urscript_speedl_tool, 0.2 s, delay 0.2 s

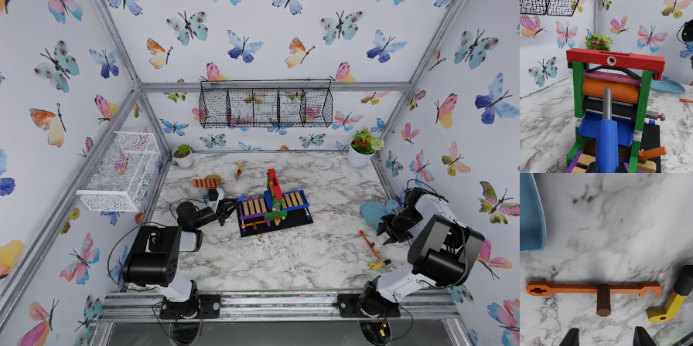R 473 811 334, -20 98 -8, 34 -1 -94, 36. L -85 700 427, 89 -2 46, 46 -6 -89, 12. Camera 881, 0 78 63, 100 0 0

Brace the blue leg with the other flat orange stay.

speedl(in_tool([-0.003, 0.003, 0.000, 0.01, 0.00, 0.01]), a=5) # right
rq_move(157) # right
speedl(in_tool([0.000, 0.000, 0.000, 0.00, 0.00, 0.00]), a=5) # left
rq_move(255) # left
